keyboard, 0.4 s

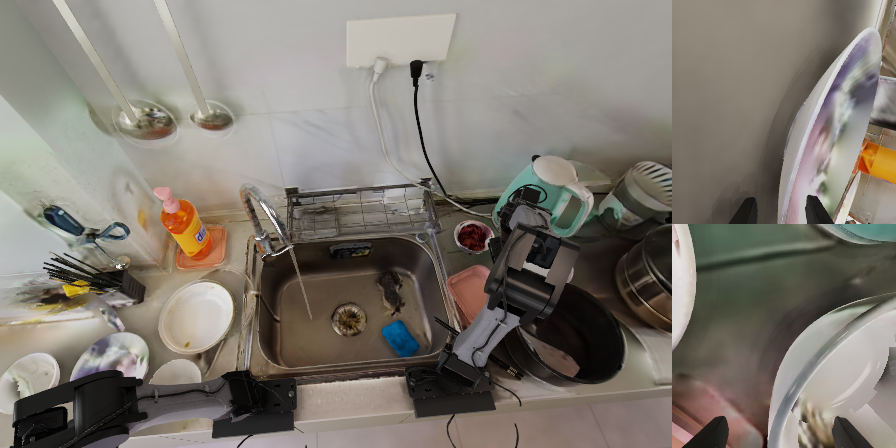R 460 835 451, 36 93 1, 93 -36 -2, 65. L -547 874 107, -22 61 76, -19 -79 58, 31. Camera 902, -2 82 57, 100 3 0

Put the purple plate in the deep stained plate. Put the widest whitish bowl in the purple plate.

-
